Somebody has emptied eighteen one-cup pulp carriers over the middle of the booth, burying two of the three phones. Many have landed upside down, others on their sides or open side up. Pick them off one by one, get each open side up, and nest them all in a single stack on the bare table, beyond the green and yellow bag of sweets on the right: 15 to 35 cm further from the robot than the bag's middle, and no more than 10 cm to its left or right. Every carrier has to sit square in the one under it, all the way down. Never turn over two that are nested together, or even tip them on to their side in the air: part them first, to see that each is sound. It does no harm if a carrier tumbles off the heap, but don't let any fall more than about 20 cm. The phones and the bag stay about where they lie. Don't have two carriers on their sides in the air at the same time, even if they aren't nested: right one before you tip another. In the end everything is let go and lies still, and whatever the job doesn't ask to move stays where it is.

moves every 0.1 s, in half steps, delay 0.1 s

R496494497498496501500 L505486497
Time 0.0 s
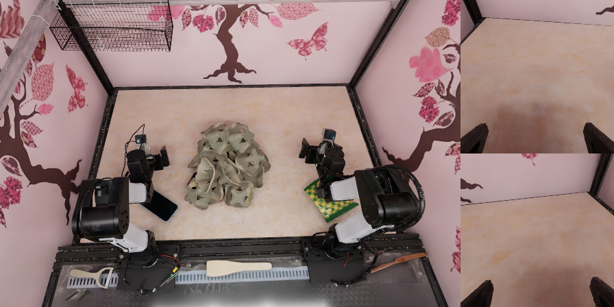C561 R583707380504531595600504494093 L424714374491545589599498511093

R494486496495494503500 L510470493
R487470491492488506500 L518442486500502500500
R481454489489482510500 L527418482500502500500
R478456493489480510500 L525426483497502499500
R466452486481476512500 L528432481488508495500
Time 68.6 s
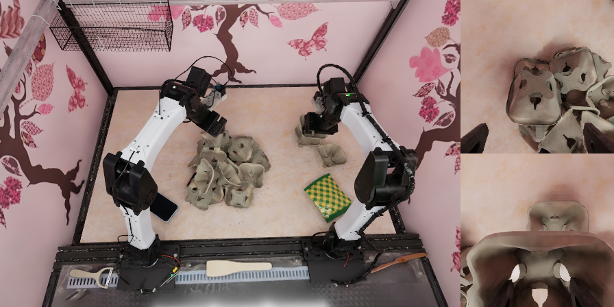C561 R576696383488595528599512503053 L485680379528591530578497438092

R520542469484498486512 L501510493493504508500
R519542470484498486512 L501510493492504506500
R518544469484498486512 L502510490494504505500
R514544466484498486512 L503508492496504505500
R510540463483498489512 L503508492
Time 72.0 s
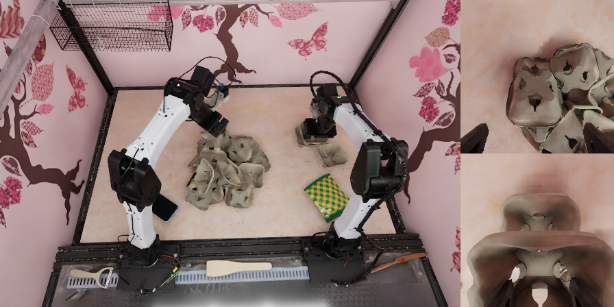C561 R579706385500598521600500504053 L486682380525593528576499435092

R500530536496498497511 L515574517494500501500
R501528520499498498511 L514564515
R504530516499500498511 L514556513
R504526516501500497511 L510548511
R505528509499500498511 L506544508
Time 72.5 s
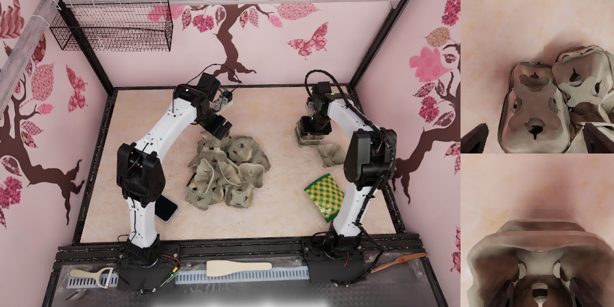C561 R579713391500598518600499505053 L489692384525593527576499435092

R505526506499500498511 L505540504
R504528503499500498511 L504540500
R504532498497500499511 L504540498
R504532495497500499511 L504540498494498501500
R504530495497500499511 L502540499494498501500
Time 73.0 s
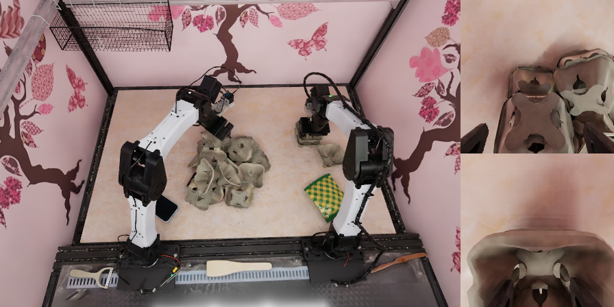C561 R579716392500598519600499506053 L490695385526592528576499435092

R505528497497500499511 L501540497494498501500
R504524498497502499511 L500536496494498501495
R504518498497502499511 L499532494494498501495
R503516496497502499511 L499526494494498501494
R504514495497502499511 L496526493494498501494
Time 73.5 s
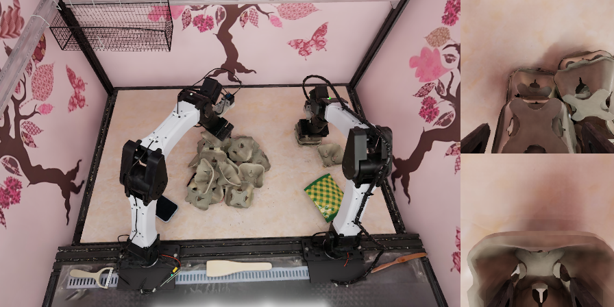C561 R579719392500598520600499506053 L491697386526592528576499435088

R504514494497502499511 L496526493494498501494
R505512493497502499511 L496526493494498501494
R504510495497500499511 L496522493494500501494
R504506498497500499511 L500514496496500500494
R502504499499500498511 L501506497497500499494
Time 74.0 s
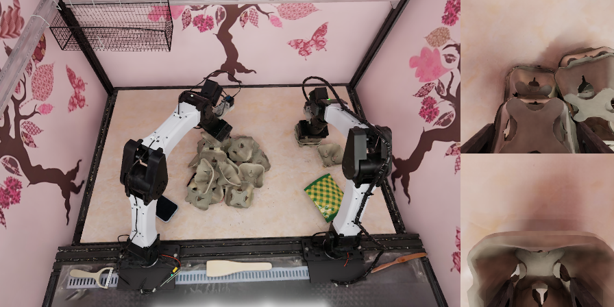C561 R579720392500598519600499506053 L490700385525593526576498435078

R500502500499500498511 L500502500499500498494
R500498500500500500511 L500500500499500498494
R502498499500500500511 L501500497500500500494
R500498500500500500511 L501498497500500500494
R500498500500500500511 L499498498500500500494
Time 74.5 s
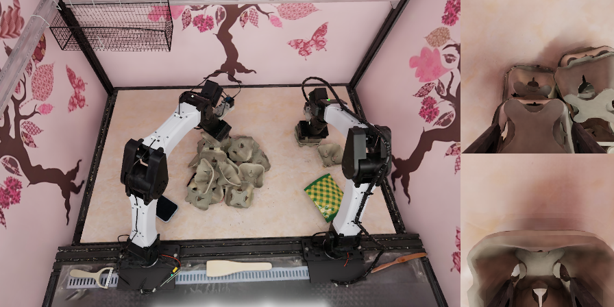C561 R579721391500598518600499506053 L490701385525593526576497435067

R500498500500500500511 L498498501500500500494
R500498500500500500511 L500498500500500500495
R500498500500500500511 L500496500500500500495
R500498500500500500511 L500498500500500500507
R500498500500500500511
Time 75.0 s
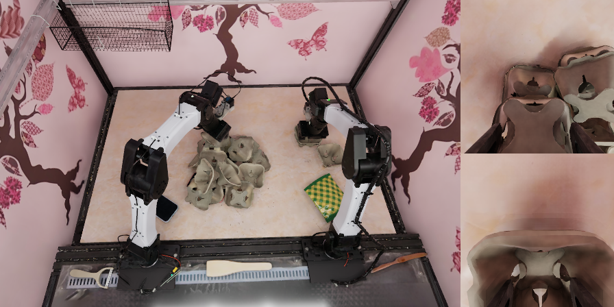C561 R579721391500598518600499506053 L490701385525593526576497435065

R500498500500500500511
R500498500500500500511
R500498500500500500495
R500498500500500500495
R500498500500500500494
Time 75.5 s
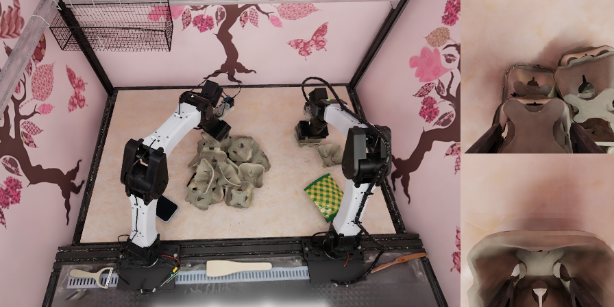C561 R579721391500598518600499506052 L490701385525593526576497435065

R500498500500500500494
R500498500500500500494
R500498500500500500494
R500500500 L500500500
hold
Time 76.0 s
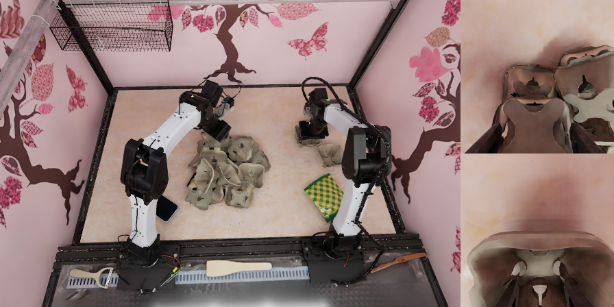C561 R579721391500598518600499506042 L490701385525593526576497435065

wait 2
R500484500 L501490502
R500466500 L502480504
R496434497503500505500 L505454506499498498500
R492406497509502509500 L509438509
R479396486517504520500 L510430502491490491500
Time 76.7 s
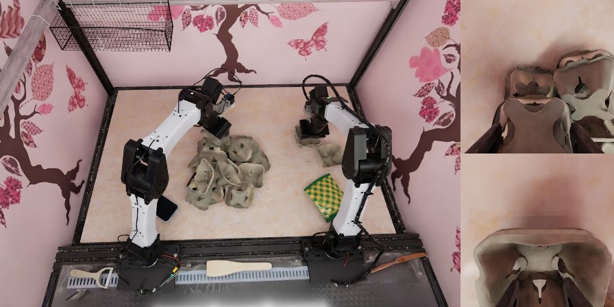C561 R579718391500599517600499506041 L491696386526593527576497436065

R468392476525506532500 L506432490484482486500
R453402466531508543500 L503442476475472481500
R444424457530508550500 L504448469470468477500
R432438459531506552500 L503458467467464474500
R425440462534506552500 L504466469467464474500
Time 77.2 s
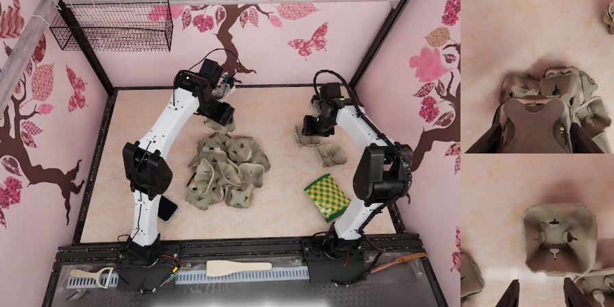C561 R574702384485594530599515503041 L495680386534591526582485445065

R436446481530506541500 L502482474472472481500
R433442483532504540500 L507484474473472482500
R425442480533504542500 L510484475472472481500
R430450473529502539500 L509482482477474481500
R428442469529504539495 L511482481477474481500
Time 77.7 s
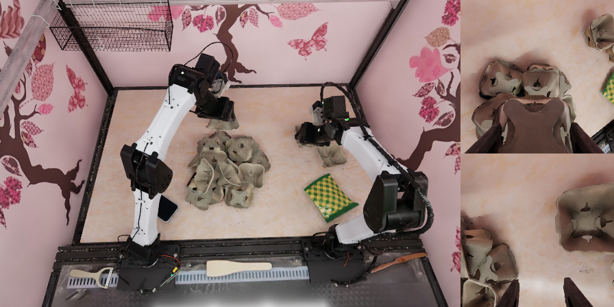C561 R564696375468584543594535501041 L496674381541589519588467465065

R426438473533504542495 L511484478475474481500
R428444469531504538494 L511482478477476482500
R427442468532504540494 L513480478477476481500
R425436468533504542494 L514482475477474481500
R429438471532506540495 L514480475478476480500
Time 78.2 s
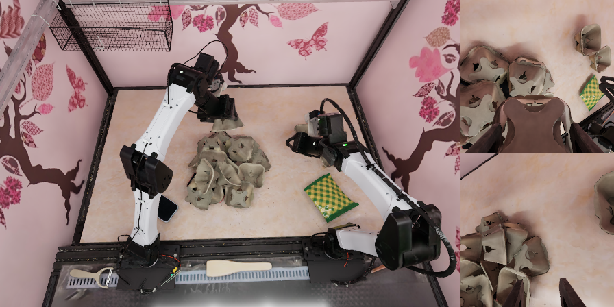C561 R552690366455571554586551504032 L499672378548587513588455484065

R431434470532506540500 L514482470478476480500
R434432471533510542500 L516470469480476479500
R439436473532510540500 L517460471484478477500
R441430472533512539500 L519458472485478476500
R442424474534514541500 L520466469484476477500
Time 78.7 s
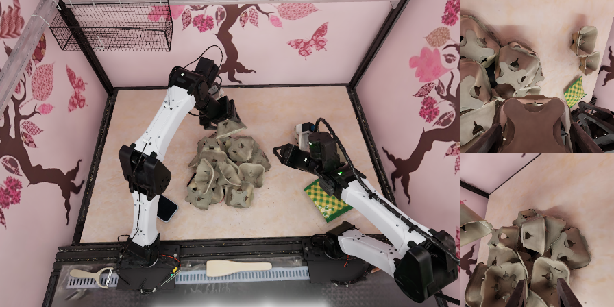C561 R539685355443554562574566511029 L501674374553584506584447506065

R447424475534514541500 L519472470482478478500
R448426473534516545500 L521474471479476477500
R448428473535518547500 L525476469478476475500
R461434482531518543500 L522476473483480480500
R476448492527518540500 L524476472479480477500
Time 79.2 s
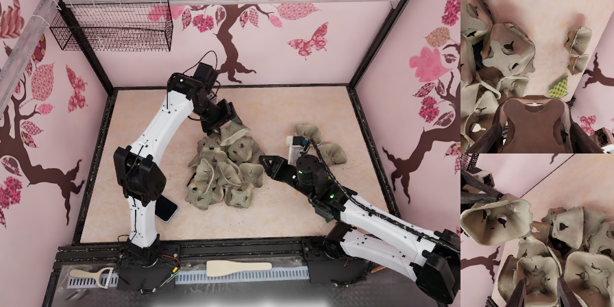C561 R525680345436536568563575520029 L503675369560580502577442528065

R487462500526520538500 L524476472477478476500
R493470504520516530500 L524484468469474475500
R496466505517510525500 L525488465467474474500
R504450512516508523500 L525488469466474473500
R502454508513506520500 L524486472467476474500
